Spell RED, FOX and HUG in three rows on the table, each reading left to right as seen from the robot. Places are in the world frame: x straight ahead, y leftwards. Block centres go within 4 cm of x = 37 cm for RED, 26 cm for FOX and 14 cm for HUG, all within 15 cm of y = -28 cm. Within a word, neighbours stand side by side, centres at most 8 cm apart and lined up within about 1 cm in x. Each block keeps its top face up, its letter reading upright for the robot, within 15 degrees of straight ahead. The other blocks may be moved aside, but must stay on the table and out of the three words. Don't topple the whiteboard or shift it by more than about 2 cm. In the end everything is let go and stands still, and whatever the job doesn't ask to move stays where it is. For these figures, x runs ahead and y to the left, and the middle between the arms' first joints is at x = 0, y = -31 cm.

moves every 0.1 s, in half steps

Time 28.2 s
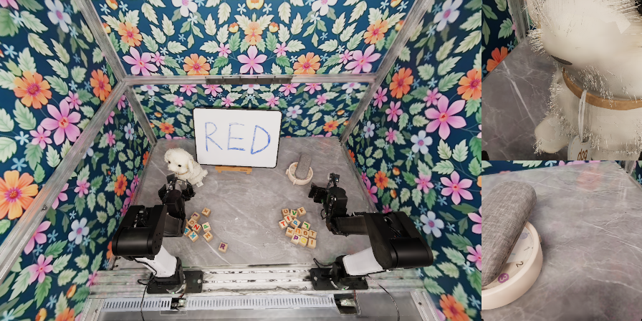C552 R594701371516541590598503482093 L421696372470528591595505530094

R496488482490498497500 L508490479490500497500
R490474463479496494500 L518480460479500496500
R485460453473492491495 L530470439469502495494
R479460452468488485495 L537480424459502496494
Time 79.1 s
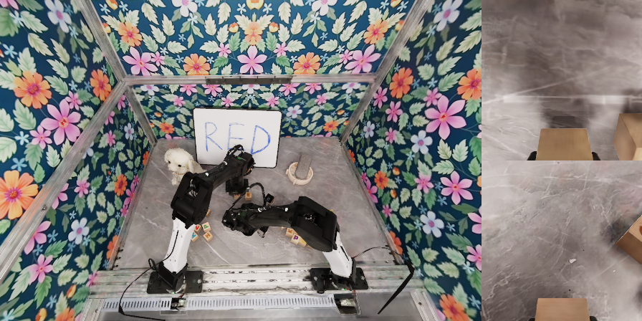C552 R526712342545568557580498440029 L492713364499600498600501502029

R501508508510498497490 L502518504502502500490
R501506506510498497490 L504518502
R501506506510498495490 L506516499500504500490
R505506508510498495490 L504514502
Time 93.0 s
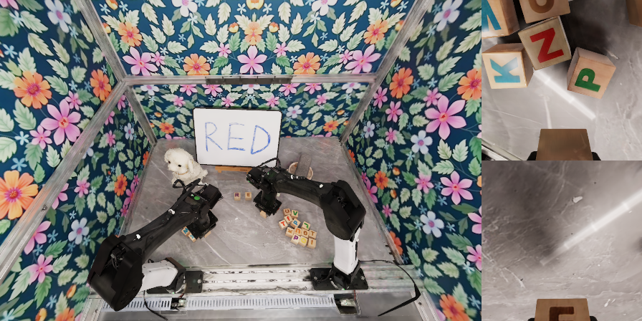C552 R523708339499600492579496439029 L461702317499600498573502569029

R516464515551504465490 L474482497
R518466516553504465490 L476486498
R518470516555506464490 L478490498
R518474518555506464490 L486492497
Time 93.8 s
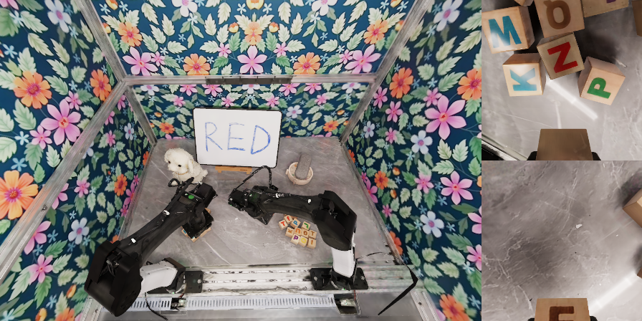C552 R522706340526591532579498439029 L458700317499600498573502568029

R528504519554504458490 L494494497
R526498519554504458490 L496496496
R524492520556502460490
R518496518545502471490
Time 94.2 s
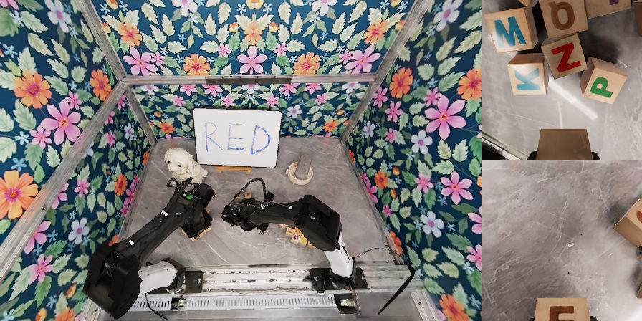C552 R524711340542577549578496438029 L457700317500600498573502568029

R510498521534500482490
R508490521525500491490
R508494517519500494490
R505502514516498494490
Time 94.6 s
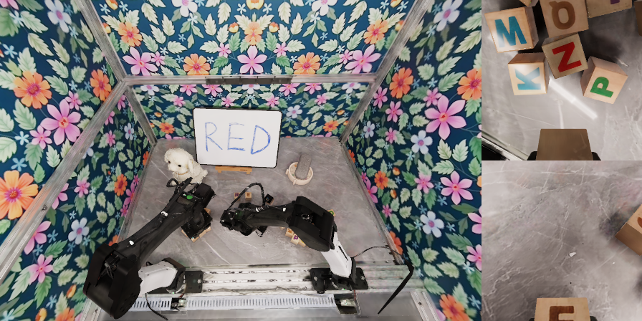C552 R525712341547569555578498437029 L457700317500600498573502568029

R507504511514498495490
R509508509511498493490
R509506509509498493490
R509504509509498493490
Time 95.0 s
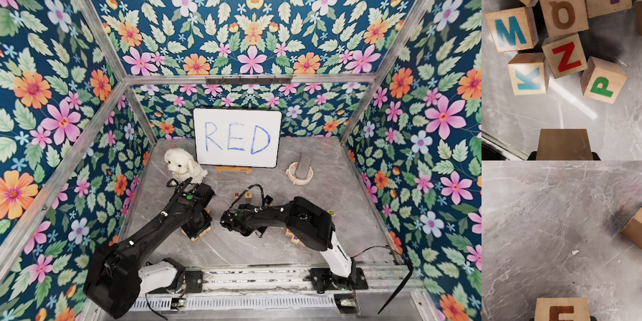C552 R524715341546569556578499437029 L457700317500600498573502568029

R513504511509498491490
R517506510509500491490
R519504512509500491490
R517500510509500491490
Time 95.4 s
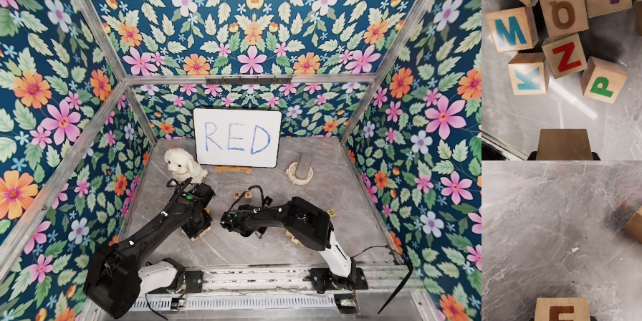C552 R524716341547569556577498437029 L457700317500600498573502568029

R513494511509498493490
R513494509509498493490
R513494509509498493490
R513494509507498493490
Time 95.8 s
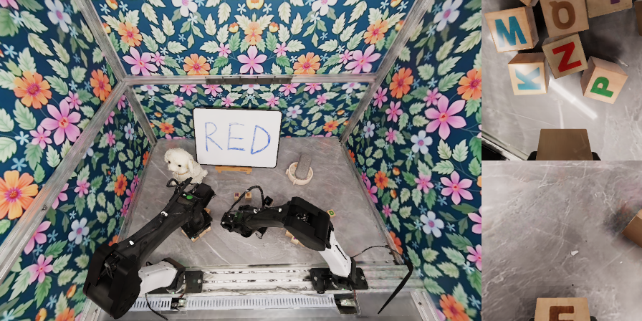C552 R525716342547568557578499437029 L457700317500600498573502568029

R511494507507500493490
R507494505506500495490
R505496506
R504498502
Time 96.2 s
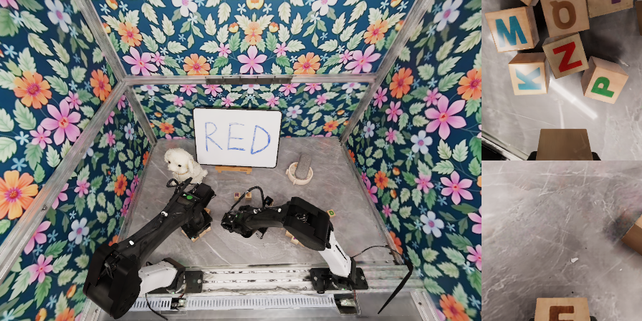C552 R526716343548565559578499437029 L457700317500600498573502568029

hold
hold
hold
hold
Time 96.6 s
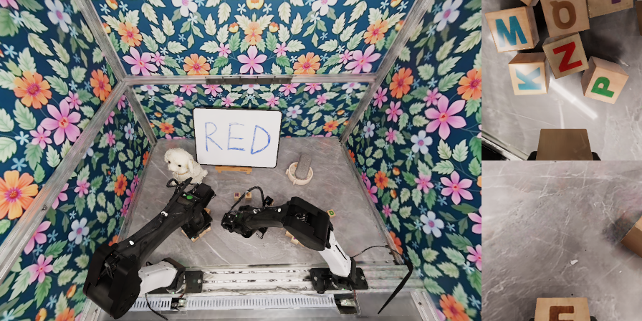C552 R526716343548564559578499437029 L457700317500600498573502568029

hold
hold
hold
hold
R498500500500500500524
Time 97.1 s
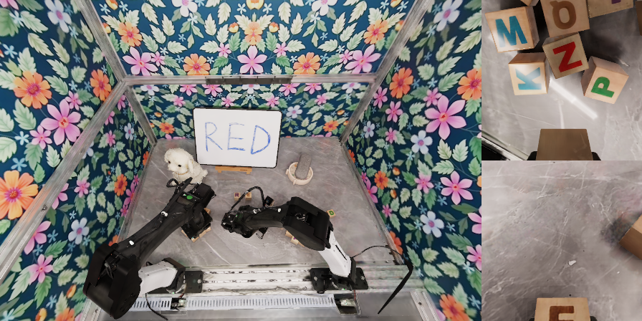C552 R526716343549564559578498437029 L457700317500600498573502568029

R498500500500500500524
R498500500500500500521
hold
hold
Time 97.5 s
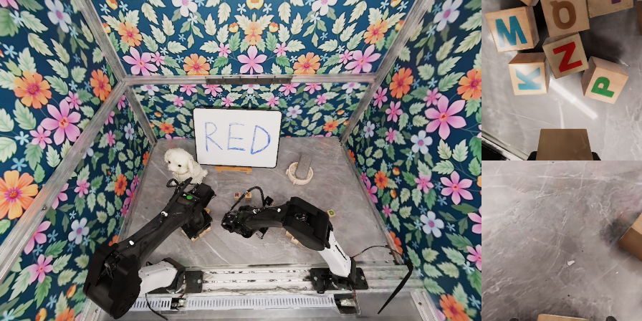C552 R527716342549564559578498437051 L457700317500600498573502568029

hold
R496468500
R496438500
R496432500
R518422500488492505500
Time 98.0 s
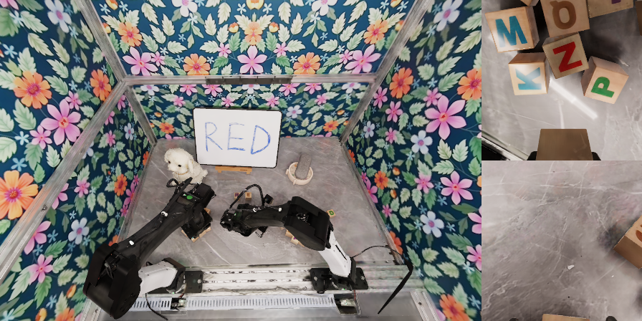C552 R526712343550564558578496437051 L457700317500600498573502568029

R542416500475486507500
R568428499464478506500 L518500498500508500490
R578452498458474506500 L538500496500518500490
R559482492462474504500 L540500496500520500490
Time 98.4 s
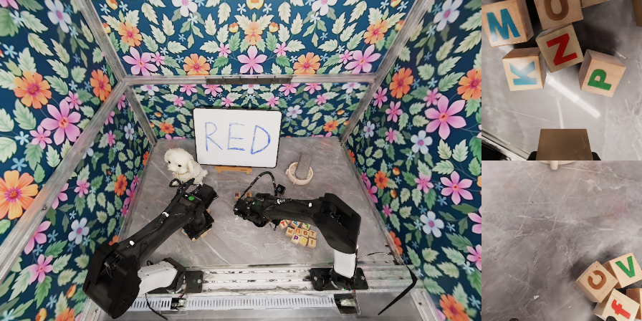C552 R539701344547571552581488443051 L459700315499600498577502564029

R550500493461470508500 L558500496500526500490
R550504495461468512500 L572498499502532500490
R540502494467470513500 L570494501504530498490
R544496498468470517500 L575494504504530498490
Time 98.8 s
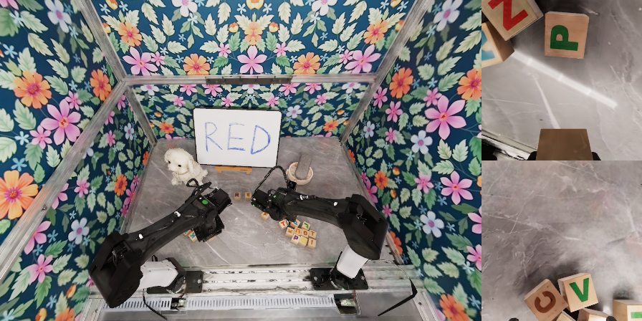C552 R551701343544580542586478453051 L468701313498600497587503550029

R542498500468466517500 L579494504504532498490
R536502496470468517500 L573494505504530498490
R542498500472466519500 L577500502504532498490
R544500500470460521500 L576502500504534498490
